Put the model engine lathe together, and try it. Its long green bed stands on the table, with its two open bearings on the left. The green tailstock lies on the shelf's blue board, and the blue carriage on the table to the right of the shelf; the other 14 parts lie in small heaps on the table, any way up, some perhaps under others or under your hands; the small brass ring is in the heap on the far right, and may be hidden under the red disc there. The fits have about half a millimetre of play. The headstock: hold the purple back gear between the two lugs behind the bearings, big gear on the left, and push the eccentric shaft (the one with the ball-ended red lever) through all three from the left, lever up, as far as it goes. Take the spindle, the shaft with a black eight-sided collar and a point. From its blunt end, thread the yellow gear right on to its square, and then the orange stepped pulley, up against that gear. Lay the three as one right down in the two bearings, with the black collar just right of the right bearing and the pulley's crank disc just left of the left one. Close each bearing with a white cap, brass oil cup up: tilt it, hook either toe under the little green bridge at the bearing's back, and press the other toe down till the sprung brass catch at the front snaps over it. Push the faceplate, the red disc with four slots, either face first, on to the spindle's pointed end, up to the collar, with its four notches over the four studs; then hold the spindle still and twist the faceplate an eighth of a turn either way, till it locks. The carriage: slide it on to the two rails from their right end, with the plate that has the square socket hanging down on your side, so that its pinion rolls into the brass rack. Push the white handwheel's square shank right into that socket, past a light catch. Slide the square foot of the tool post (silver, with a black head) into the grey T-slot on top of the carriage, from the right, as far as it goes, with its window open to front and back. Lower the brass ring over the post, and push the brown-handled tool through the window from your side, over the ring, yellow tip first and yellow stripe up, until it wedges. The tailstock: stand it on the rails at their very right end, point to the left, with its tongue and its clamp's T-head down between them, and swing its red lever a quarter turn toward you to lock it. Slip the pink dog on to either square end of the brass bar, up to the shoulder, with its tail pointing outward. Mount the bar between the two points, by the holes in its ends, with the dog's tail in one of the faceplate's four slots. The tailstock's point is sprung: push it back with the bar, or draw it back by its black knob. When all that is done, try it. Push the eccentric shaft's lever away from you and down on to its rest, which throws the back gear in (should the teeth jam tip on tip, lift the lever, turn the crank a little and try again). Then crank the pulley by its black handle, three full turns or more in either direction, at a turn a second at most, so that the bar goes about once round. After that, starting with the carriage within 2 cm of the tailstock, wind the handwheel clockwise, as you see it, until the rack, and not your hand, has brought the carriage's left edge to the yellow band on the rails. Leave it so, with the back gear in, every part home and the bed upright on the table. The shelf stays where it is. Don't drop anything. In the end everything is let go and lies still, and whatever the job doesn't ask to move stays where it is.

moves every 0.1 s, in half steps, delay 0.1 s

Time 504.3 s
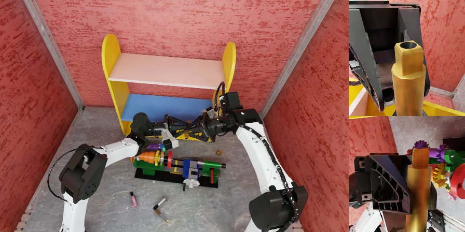C549 R516643356418554517550583476029 L519644364599486504515594470018

L432492539451468502490
L432496539450466501490
L433506538448466503490
L437514535446468503490
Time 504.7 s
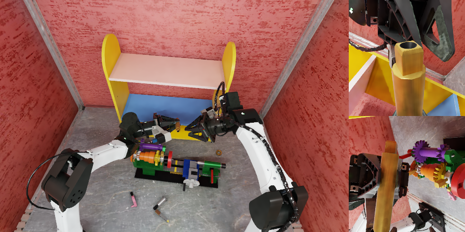C549 R516643356418554517550583476029 L508642369597489522520587454018

L437518535446468503490
L435520534446470503490
L433520531446470503490
R511500483496496500500 L432520528446470503490
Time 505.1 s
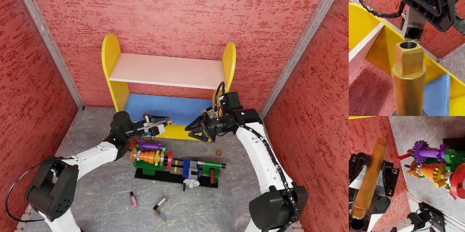C549 R516643356418554517550583476029 L498643373592498538527575440018

R523500465489492498500 L432522525444470502490
R538486477502492494500 L433522523444470502490
R552466497518492495500 L432524521443470504490
R518474502530480491500 L432524521443468504490
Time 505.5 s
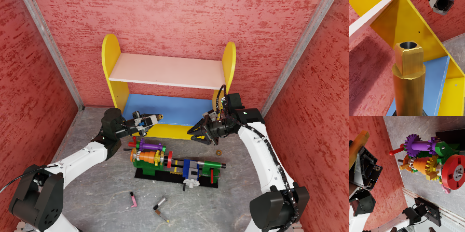C549 R521642353419557515554581477029 L487644377585510552537560429018

R480504494530466486500 L430520520446468503490
R450532485525458483500 L432508521450470501490
R437546483525454480500 L430494520452470500490
R439546487527456480500 L437464524468474498490
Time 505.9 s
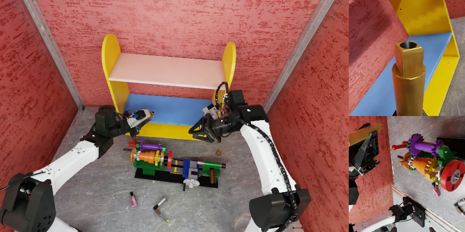C549 R516642350421560510561579500029 L476648380574527561548542423018

R443544489529456481500 L443442525482476495490
R462534497523468486500 L464446519492486495490
R462536497522468488500 L482460510496492495490
R457538494523466486500 L494476501
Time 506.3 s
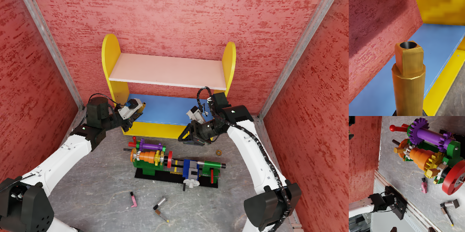C549 R509646346424565504564573522029 L469643384568531567556536426018

R443546485527458484500 L500480500
R435552482527454484500 L502476501
R439554484529454485540 L502472501
R444554488529454485540 L502474501505502496490
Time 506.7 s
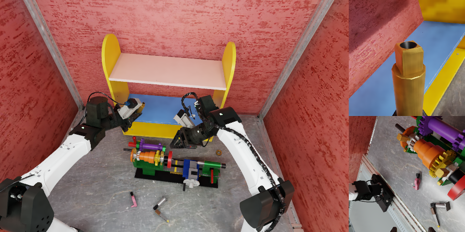C549 R501651341429571496562564546047 L468643383567533566557534425018

R445556486530454486539 L502478501
R444558483529452485519 L502488501
R445558482530452486510 L500492500
R448562481528452487500 L501496498
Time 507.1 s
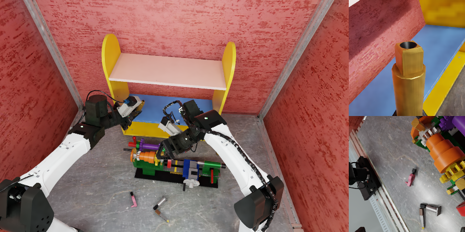C549 R492656336436576490551552568086 L468641384568531567557535426018

R450564482528452487500
R451568480528452487500
R452572479526452486500
R452574479526452486500
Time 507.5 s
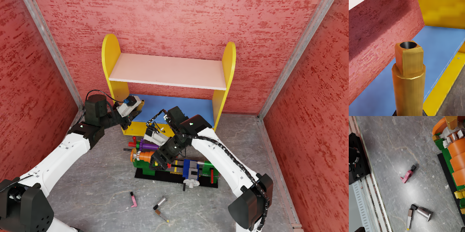C549 R485662330443581486534538586086 L468641384568531566557534425018

R454574480526452486500
R456576479526452486500
R457578477526452486500
R459580479526452486500
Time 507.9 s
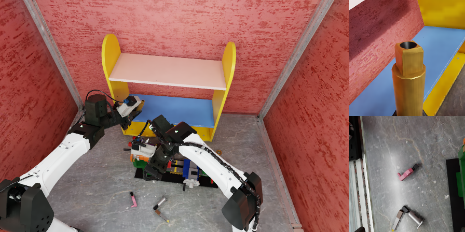C549 R479670325451586484512524596086 L468641384568531566557534425018

R461582482527452484500
R462582485527452484500
R465582487527452484500
R468582487526452486500
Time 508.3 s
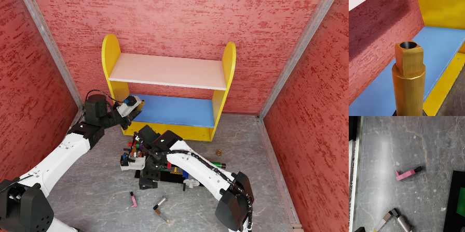C549 R473678321459590486488510599086 L468640384568530566557535425018

R470582491525452487500
R475578494522456488500
R479570499516464489500
R486566500509474489500
